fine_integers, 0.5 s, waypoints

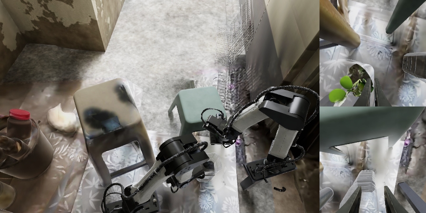R 207 -163 256, 27 -9 -96, -28 -96 1, 39. L 134 82 198, 50 -4 -87, -12 -99 -3, 7. Camera -163 238 1264, 53 -15 -84, -27 -96 0
20688,-16326,25605,30287,-4299,4302,3945,13405,8166,19759,30218,-1943,8136,727

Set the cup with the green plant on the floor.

20661,-16345,25591,30284,-4297,4290,3974,13389,11684,14894,30858,-1617,9336,57
